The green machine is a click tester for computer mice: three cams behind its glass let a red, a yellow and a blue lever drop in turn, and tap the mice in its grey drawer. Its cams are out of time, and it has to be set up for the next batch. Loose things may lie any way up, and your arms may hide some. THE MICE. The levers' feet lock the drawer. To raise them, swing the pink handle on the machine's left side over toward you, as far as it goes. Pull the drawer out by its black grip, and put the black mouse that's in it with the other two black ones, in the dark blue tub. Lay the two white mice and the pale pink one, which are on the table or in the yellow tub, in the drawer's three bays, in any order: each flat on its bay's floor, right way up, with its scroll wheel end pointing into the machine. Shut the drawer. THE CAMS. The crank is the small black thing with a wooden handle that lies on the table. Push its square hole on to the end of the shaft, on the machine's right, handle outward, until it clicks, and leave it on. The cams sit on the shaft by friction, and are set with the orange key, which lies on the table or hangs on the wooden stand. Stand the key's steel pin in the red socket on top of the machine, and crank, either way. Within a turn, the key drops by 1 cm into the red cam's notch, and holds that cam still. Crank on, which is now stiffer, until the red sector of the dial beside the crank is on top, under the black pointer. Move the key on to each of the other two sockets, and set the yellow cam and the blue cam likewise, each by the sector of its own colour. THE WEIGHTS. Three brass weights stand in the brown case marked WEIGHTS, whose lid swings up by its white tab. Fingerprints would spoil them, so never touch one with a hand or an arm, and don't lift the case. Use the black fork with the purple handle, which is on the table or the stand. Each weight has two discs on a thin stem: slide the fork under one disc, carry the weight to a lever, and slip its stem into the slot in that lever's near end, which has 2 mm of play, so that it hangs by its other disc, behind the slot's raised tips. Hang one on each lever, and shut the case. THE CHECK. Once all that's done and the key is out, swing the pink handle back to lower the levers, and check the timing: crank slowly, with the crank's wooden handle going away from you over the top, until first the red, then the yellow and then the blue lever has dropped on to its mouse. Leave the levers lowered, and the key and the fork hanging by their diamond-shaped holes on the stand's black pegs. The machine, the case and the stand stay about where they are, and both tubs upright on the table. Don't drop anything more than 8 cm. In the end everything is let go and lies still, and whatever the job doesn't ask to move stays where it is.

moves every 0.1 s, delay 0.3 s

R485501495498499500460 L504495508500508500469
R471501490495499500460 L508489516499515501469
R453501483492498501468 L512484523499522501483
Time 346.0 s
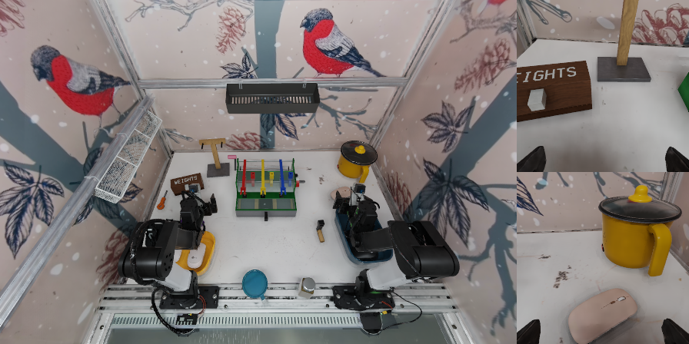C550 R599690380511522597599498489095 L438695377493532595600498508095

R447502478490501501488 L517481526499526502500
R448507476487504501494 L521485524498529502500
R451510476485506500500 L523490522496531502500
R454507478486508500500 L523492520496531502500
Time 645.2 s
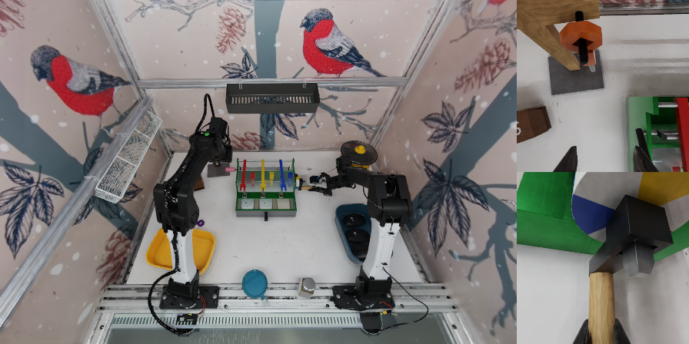C550 R560706398427564522499466594018 L461668408500586551600500499045

R500494476 L470499495503497500494
R500485467 L455503488506495500488
R500477466 L443495485511493501488
R500468474 L446497480516493501488
R500462481 L454503479519493501488
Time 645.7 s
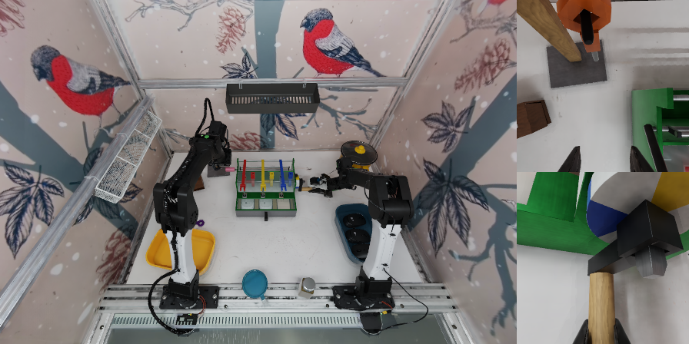C550 R560704392426564522499466594018 L453676403498589546600501503033

R500459493 L460513478520493502488
R500457503 L460516480520493502488
R500459515 L462516485521492502491
R500461525 L463516488522492503495
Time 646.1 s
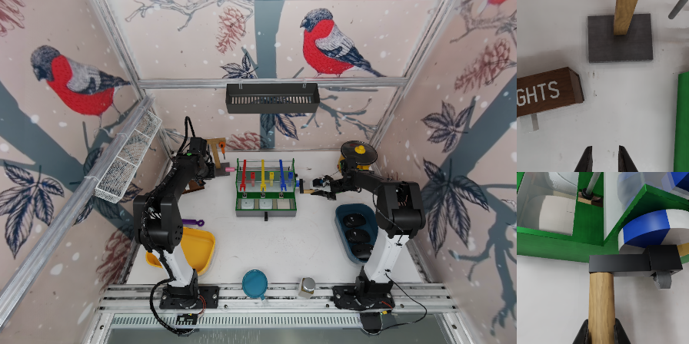C550 R561696386426564522499467594018 L439684391493586550599502512017

R500471533504500500490 L468518490523492503500
R500488532 L471521491523491504500
R501498516496500501490 L474519503522492504500
R501500507497500501490 L475516514521493504500
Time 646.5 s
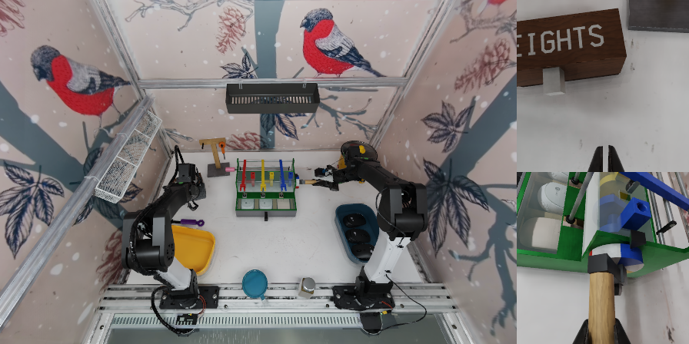C550 R560683396427564524498462593018 L427702377486581556597501523006

L477508531519495504500
L480507536515496503500
L486497531512498503500
L490490522510498502500
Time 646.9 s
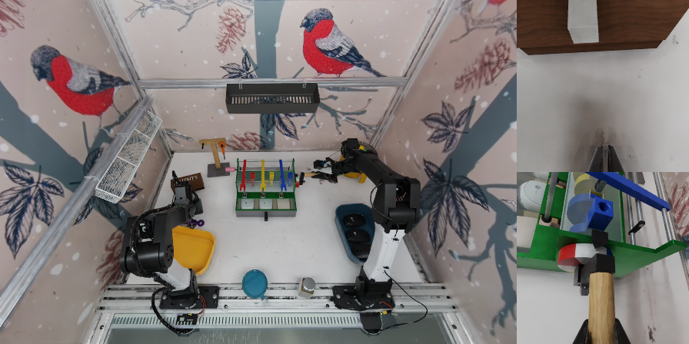C550 R560683399427564523498464593018 L423713375481576562596500528006

L493491512506499502500
L493491509505499501500
L493491508504499501500
L493491508504499501500
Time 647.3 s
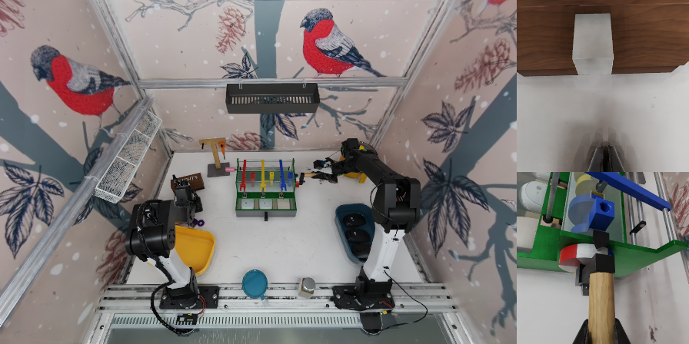C550 R560683398427564522498465594018 L421714381480571567596500529006

L494491508504499501500
L494491508504499501500
L494491508504499501500
L495491508504499501500
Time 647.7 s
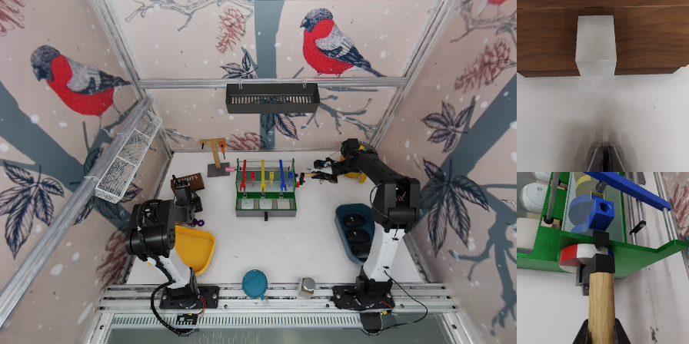C550 R560683398426564522498466594018 L420714381480571567596500529006

L495491508504499501500
L495491508504499501500
L495491508504499501500
L495491508504499501500
L496492507504499501500
L498495505
L499498502
hold
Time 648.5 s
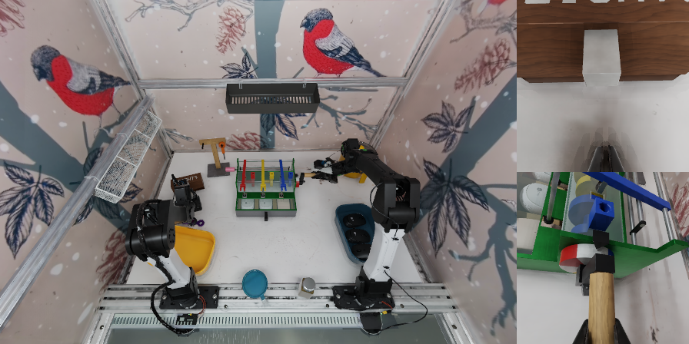C550 R560683398426564522499466594018 L419713382479569569595499530006

hold
hold
hold
hold
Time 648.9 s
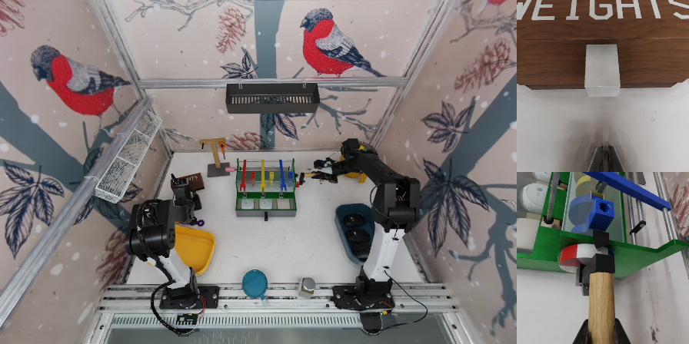C550 R560683398426564522499466594018 L419712383478568570595500530006

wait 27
L496500507499500501500
L492500514
L490500519
L490501517
L493501512
L495499509497501501500
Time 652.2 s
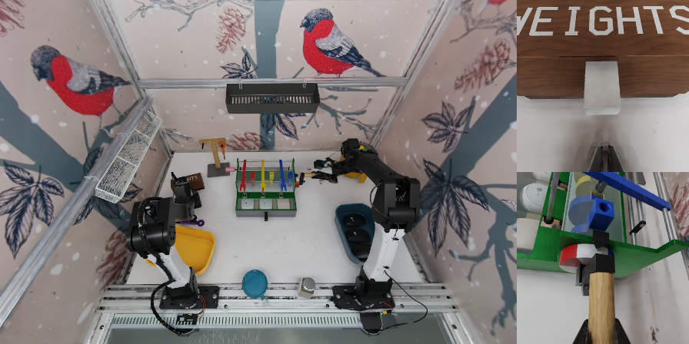C550 R560683398426564522499466594018 L418711387478567570595500531006

L497491502496501500500
L499484497496501500500
L500479493495501500500
L500470493496501500500
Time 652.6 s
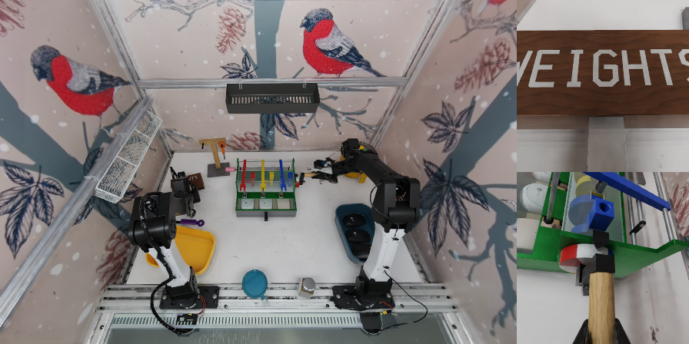C550 R560683398426564522499466594018 L416710392477567570595500531006

L499464497
L499463500498501500500
L498462504499501500500
L497460508500501500500
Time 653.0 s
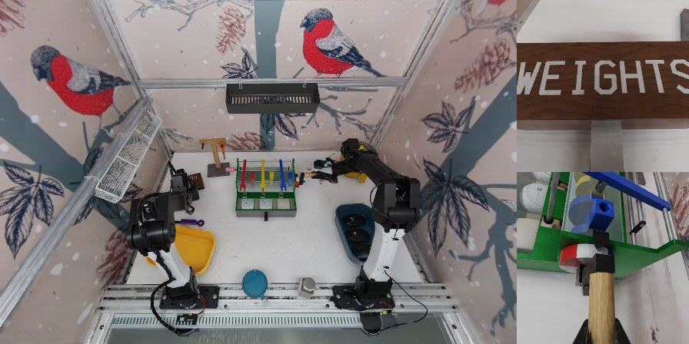C550 R560683398426564522499466594018 L416706391478571566595501531006

L496459512500501500500
L495460513
L494465513499501499500
L495473511497501499500
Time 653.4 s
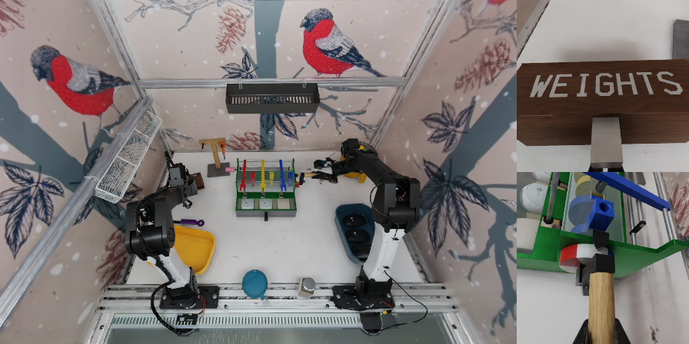C550 R560683398426564522499466594018 L415697393478574564595501531006

L495480513495501499500
L495489514494501498500
L496497510493501498500
L497500505494501498500
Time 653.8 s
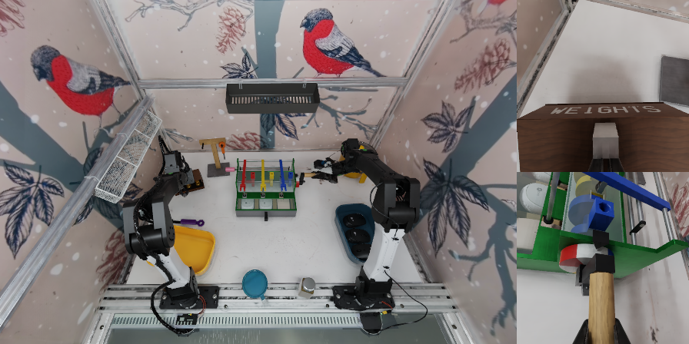C550 R560683398426564522499466594018 L413685400477572566595501532006

L498502501495501498500
L498502502495501499500
L498501503496501499500
L498500504497501499500
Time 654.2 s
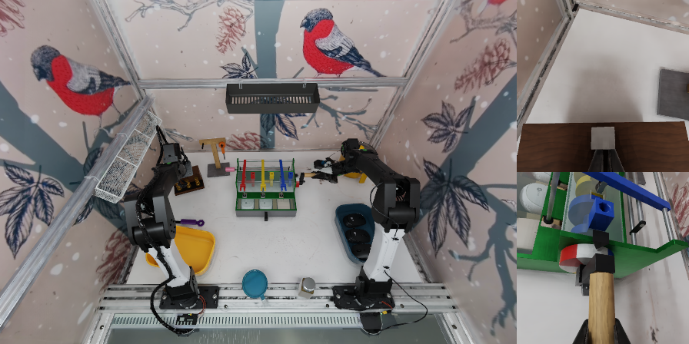C550 R560683398426564522499466594018 L412683404478575563595501532006

L499501501497502499500
L499501499497502499500
L499501498
L499501497
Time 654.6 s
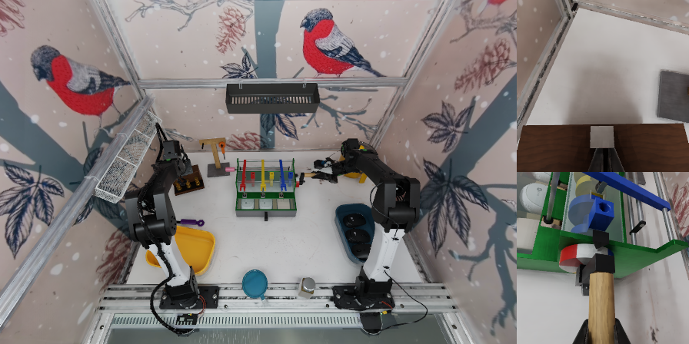C550 R560683398426564522499466594018 L411683406478576562595501532006

L499501498
L500502498
L500502498
L500502498
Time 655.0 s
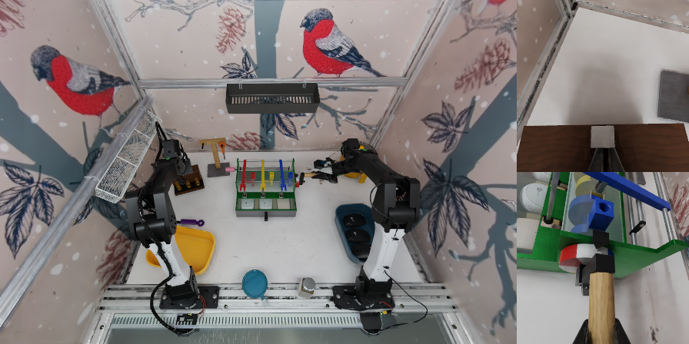C550 R560683398426564522499466594018 L411683406479576561595502531006

L500502498
L500502498
L500502498
L500501498
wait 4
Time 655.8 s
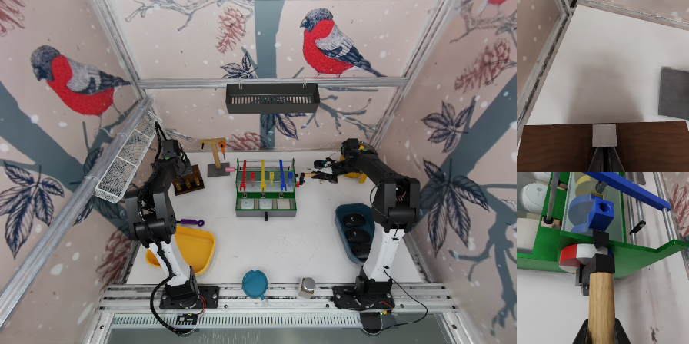C550 R560683398426564522499466594018 L411683405480577560595502530006

L504499487501499500530
L508498475501499500530
L512497457501496500516
L516491447501493501500
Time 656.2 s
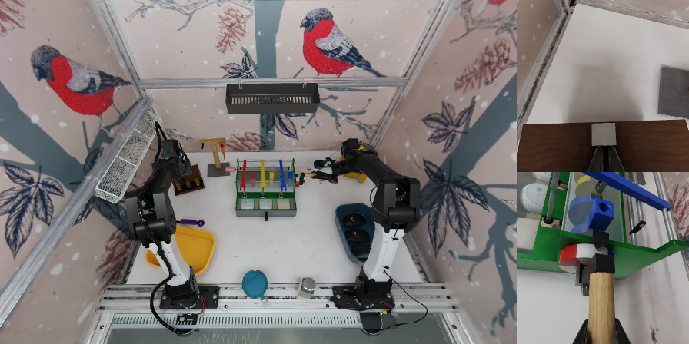C550 R560683398426564522499466594018 L411684404480578560595501530027

L511490455503485503500
L507493467504479504500
L502503474502474505500
L498509474501471505500
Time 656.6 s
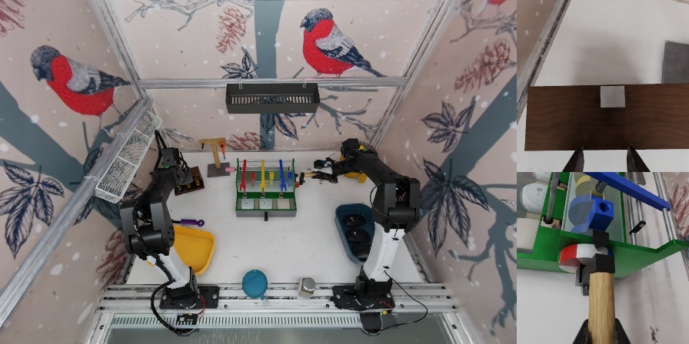C550 R560683398426564522499466594018 L415683390476578558593503536035

L495508473502469505500
L494507471502468506500
L494507469502467506500
L494508468502467506500
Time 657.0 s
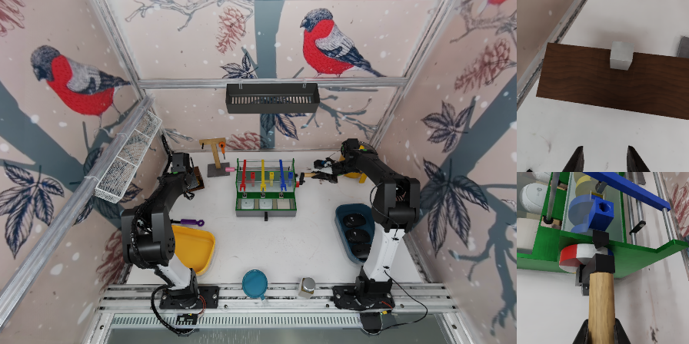C550 R560683398426564522499466594018 L418686385463578551585506552035

L494511466501467507500
L493514465499467507500
L494515465498468507500
L494512466499468508500
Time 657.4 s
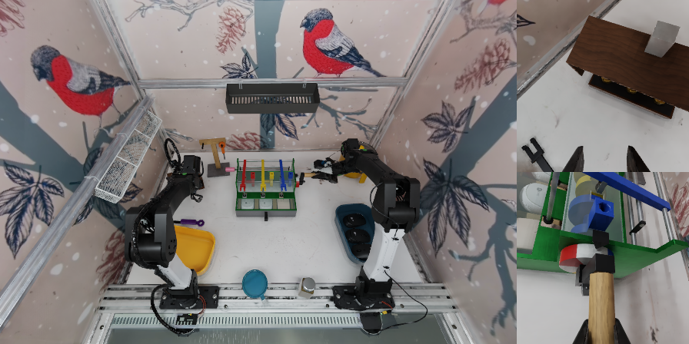C550 R560683398426564522499466594018 L418688379446575539565507576035

L495507468501468509500
L495505467501469509500
L495505466501469509500
L495504464500470510500
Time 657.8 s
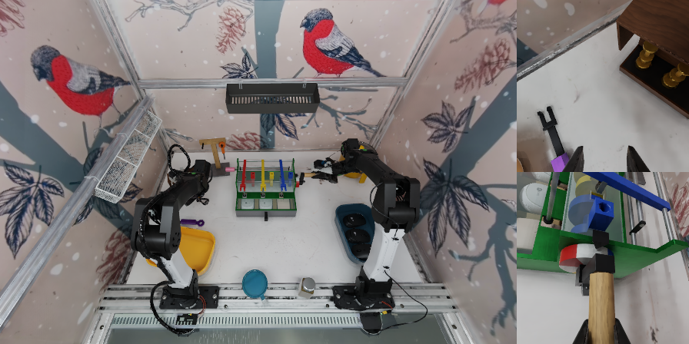C550 R560683398426564522499466594018 L419693373437574522544511589035

L496507463499470510500
L497509461498471510500
L497514463498478509500
L496517466498486508500
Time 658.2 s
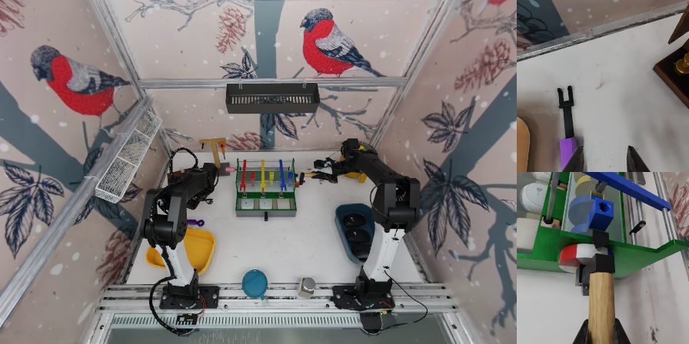C550 R560683398426564522499466594018 L419697367431572504517510598035

L496510474498492507500
L496505479497496507500
L497500487497498506500
L497499488497500506500
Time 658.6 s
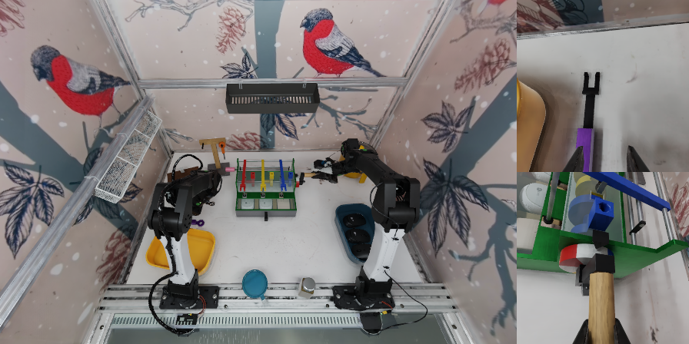C550 R560683398426564522499466594018 L419703360429570491499511599035

L497498488496500506500
L497498488496501506500
L497498487495501506500
L497498487495501506500
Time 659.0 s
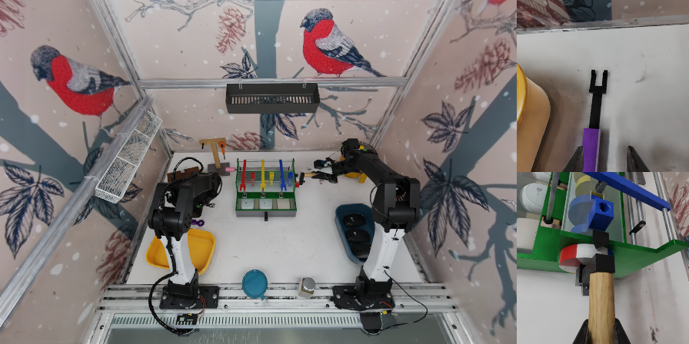C550 R560683398426564522499466594018 L419704360429570491496509600035

L496498487495501506500
L496498487495501506500
L496498487495501506500
L496498487495501506500
L496498488495501506500
L497497489496501505500
L497497492497500503500
L498497493497500503500
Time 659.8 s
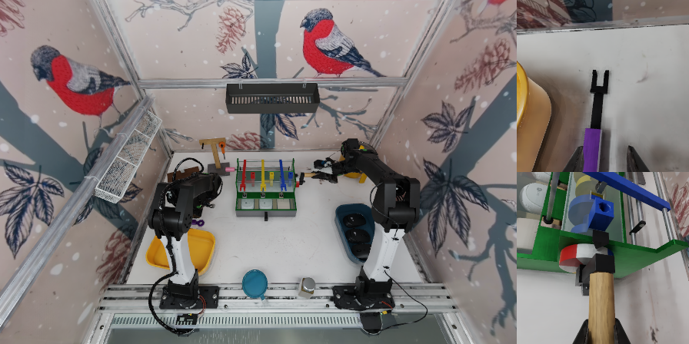C550 R560683398426564522499466594018 L419704358428569491497510599035

L498497494497500502500
L498497494497500502500
L498497494497500502500
L498497494497500502500
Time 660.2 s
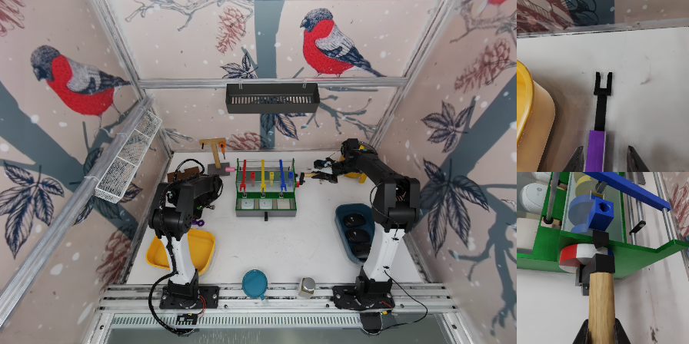C550 R560683398426564522499466594018 L419704358427568490497510599035

L498497494497500502500
L498498494497500502500
L498498494497500502500
L499498495497500502500
L499498495
L499498496
L499499496
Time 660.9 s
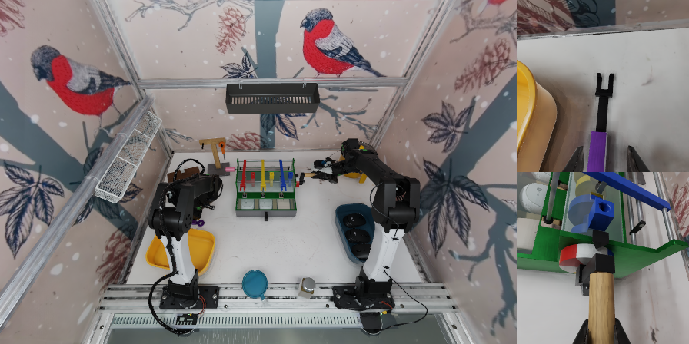C550 R560683398426564522499466594018 L418704357427567490496511599035

L499499497
L500499497
L499499497
L499499497
L499499497
L500499497
L499499497
L500499497
L500499498
L500499498
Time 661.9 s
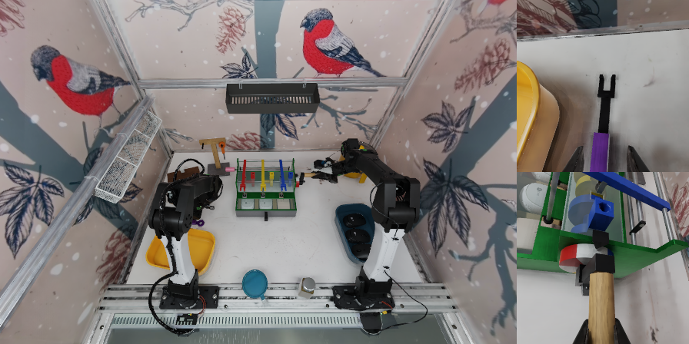C550 R560683398426564522499466594018 L418703357426567489496512599035

L500500498
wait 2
L499505495499501501500
L499511492499502502500
L499516491500503502500
L500515495501503501500
L500511500503503501500
L500509503503502500500
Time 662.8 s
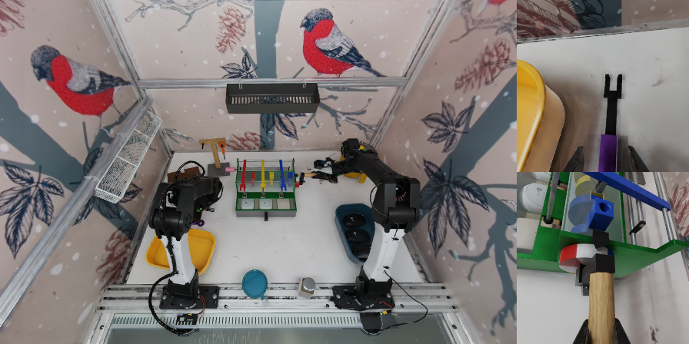C550 R560683398426564522499466594018 L418706354425565488497515599035

L500509503502502500500
L500508504
L500509503
L500510502
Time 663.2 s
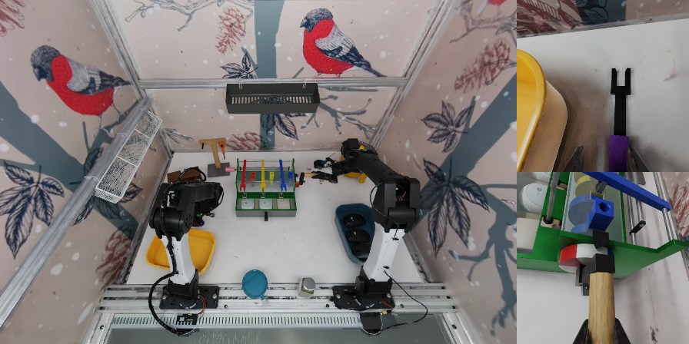C550 R560683398426564522498466594018 L418709353424565490498513599035

L500509501
L500506501
L500504502
L500502502
